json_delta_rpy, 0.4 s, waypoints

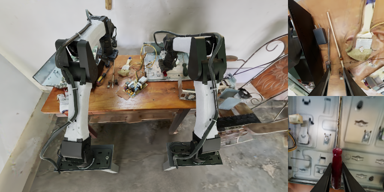R 511 -161 22, 28 5 -96, 17 -98 0, 23. L 512 182 87, 17 7 -98, -22 -97 -11, 29. Camera -81 5 560, 58 -4 -81, -4 -100 2

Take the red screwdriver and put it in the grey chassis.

{"right": {"position": {"x": 0.4, "y": -0.3, "z": 0.1}, "rotation": {"roll": -0.1, "pitch": 0.0, "yaw": 0.0}, "grip": 0.00}, "left": {"position": {"x": 4.6, "y": 15.5, "z": -6.2}, "rotation": {"roll": 9.3, "pitch": -0.1, "yaw": -1.6}, "grip": 0.33}}
